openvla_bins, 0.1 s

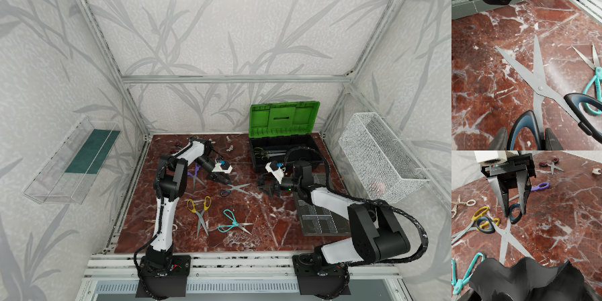R 164 142 838, -85 0 53, 44 -56 70, 77. L 5 146 897, 74 65 19, -45 68 -57, 29. Camera 879, -1 -63 -77

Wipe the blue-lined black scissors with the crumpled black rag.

109 127 130 128 121 119 100 128 128 128 128 128 128 0
